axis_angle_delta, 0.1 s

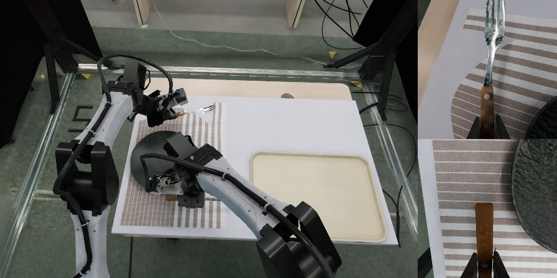R 277 44 63, -1 22 -98, 100 3 -1, 15. L 551 113 62, 28 -55 -78, -95 -27 -15, 14. Camera 58 -16 798, 48 1 -88, 4 -100 1

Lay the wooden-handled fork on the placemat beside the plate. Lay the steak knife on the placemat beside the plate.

right position: 0.6 4.6 -1.6; rotation: -0.43 -0.12 -0.90 2.3; gripper: 0.8
left position: 1.6 1.3 1.6; rotation: -0.04 -0.63 -0.77 19.5; gripper: 0.8
